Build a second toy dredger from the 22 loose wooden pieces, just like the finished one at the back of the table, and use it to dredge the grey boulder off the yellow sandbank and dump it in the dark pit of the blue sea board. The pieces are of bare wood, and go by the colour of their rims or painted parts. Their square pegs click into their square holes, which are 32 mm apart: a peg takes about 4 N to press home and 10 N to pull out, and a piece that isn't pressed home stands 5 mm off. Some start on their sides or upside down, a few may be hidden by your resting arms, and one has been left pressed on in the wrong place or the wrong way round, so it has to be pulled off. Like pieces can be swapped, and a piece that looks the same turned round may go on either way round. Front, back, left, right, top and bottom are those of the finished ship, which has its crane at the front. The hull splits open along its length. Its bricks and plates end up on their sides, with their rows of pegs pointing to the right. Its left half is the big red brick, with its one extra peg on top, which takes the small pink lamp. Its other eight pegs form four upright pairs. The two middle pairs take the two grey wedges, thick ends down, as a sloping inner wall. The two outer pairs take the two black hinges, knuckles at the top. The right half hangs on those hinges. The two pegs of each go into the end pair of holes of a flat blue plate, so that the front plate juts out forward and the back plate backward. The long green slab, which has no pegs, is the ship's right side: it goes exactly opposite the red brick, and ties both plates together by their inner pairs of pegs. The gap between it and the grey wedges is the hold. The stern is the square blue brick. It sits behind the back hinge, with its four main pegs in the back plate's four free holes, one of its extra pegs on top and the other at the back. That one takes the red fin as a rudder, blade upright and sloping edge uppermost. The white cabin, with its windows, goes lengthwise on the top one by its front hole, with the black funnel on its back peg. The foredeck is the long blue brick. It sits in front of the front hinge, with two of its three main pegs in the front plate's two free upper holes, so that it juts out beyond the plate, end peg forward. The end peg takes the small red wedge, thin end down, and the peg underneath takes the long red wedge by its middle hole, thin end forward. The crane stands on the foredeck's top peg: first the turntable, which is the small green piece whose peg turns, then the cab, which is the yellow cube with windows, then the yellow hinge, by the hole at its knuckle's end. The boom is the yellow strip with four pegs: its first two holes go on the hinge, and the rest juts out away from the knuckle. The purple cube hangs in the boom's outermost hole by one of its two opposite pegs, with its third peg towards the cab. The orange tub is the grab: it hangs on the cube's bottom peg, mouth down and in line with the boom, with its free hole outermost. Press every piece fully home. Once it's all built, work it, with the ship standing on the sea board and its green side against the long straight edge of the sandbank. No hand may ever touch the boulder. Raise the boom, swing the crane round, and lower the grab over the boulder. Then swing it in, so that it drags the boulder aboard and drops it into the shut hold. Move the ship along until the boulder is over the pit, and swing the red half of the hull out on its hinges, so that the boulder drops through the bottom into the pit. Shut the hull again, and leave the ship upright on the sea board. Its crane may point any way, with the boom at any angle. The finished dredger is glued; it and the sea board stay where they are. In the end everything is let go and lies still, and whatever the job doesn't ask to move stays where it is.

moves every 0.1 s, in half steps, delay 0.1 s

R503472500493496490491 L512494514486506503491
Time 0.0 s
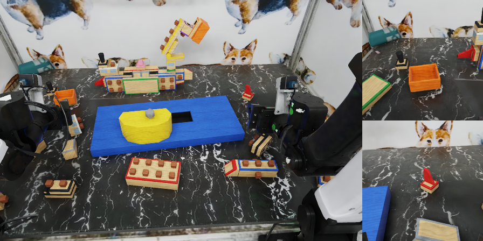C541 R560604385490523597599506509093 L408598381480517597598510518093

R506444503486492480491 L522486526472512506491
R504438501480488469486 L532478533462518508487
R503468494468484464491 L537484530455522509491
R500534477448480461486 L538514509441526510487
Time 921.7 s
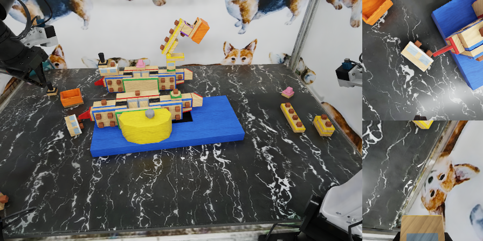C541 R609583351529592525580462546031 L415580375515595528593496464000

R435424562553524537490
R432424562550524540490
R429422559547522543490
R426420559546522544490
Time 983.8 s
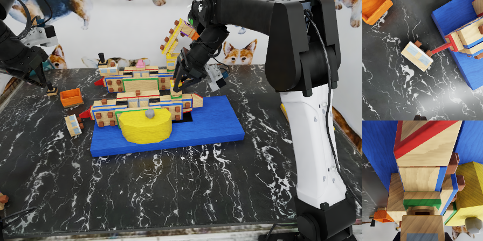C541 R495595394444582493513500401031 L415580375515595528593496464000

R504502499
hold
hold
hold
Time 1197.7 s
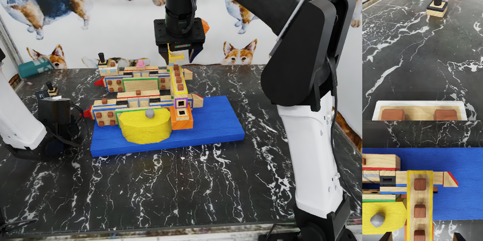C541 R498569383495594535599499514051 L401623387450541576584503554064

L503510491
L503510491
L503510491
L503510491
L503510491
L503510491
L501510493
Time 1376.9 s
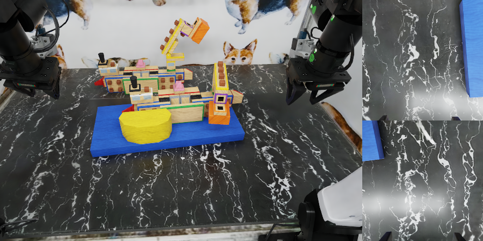C541 R567583359497599517600502504051 L419582366489595531599511501051

R513492524518498495500
R513486527518498495500
R513482527518498495500
R513482527517500494500
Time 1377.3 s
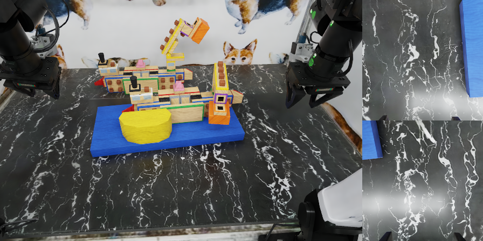C541 R568584359497599517600502505051 L419582366489595531599511501051

R512482525517500494500
R512482525517500494500
R512482525517500494500
R512482525517500494500
R512482525517500494500
R512484522517500494500
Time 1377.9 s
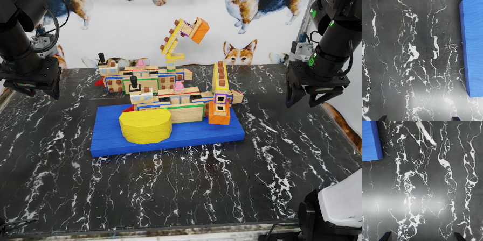C541 R568583360497598519600502505051 L419582366489595531599511501051

R512486517513500496500
R509490511507500496500
R507496507
R506496506
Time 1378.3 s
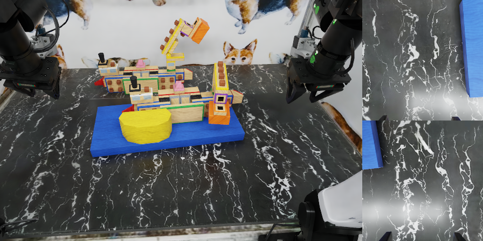C541 R568582362498597524600501505051 L419582366489595531599511501051

R506496506
R506498506
R506498506
R506498506
R506496506
R506498506
R504498504
R504498504
R504498504
R504498504
R504498504
R504498504
R504498504
R503498503
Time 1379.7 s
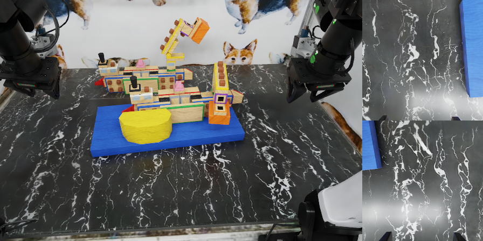C541 R569582362499597524600500505051 L419582366489595531599511501051

hold
hold
hold
hold
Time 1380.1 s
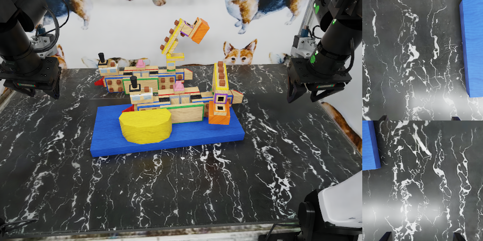C541 R569582362499597524600500505051 L419582366489595531599511501051

hold
hold
hold
hold
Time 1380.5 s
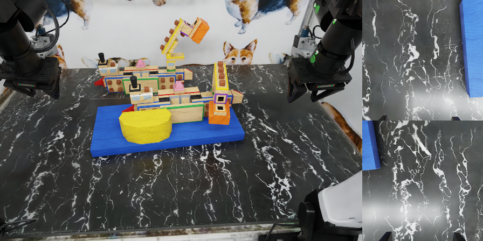C541 R569582362499597524600500505051 L419582366489595531599511501051

done
